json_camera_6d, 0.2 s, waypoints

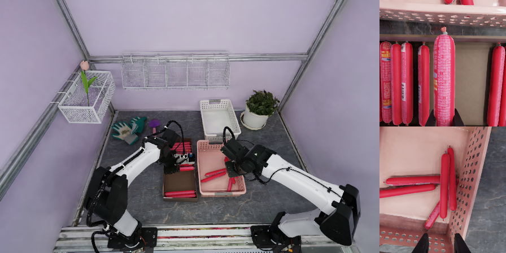R 199 188 777, 1 32 95, 97 -22 6, 28. L -58 206 843, 33 57 75, 9 78 -62, 16. Camera 870, 0 -64 -77
{"right": {"position": [0.199, 0.188, 0.777], "rotation": [-0.231, -0.921, 0.313, 0.973, -0.223, 0.060], "gripper": 0.028}, "left": {"position": [-0.058, 0.206, 0.843], "rotation": [0.939, -0.276, -0.207, 0.091, 0.777, -0.623], "gripper": 0.016}}

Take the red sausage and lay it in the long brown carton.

{"right": {"position": [0.205, 0.191, 0.780], "rotation": [-0.223, -0.916, 0.333, 0.974, -0.224, 0.034], "gripper": 0.028}, "left": {"position": [-0.059, 0.212, 0.839], "rotation": [0.940, -0.269, -0.209, 0.076, 0.764, -0.640], "gripper": 0.010}}
